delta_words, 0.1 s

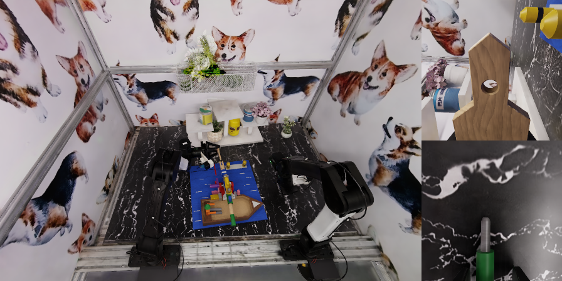R 368 844 416, 34 94 4, 13 -1 -99, 32. L 25 776 624, 99 -1 16, 2 100 -5, 43. Camera 863, -1 75 66, 100 2 0

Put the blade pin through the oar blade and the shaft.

R right 2 down 3 away 5 tipaway 1 open 1 L right 0 close 43
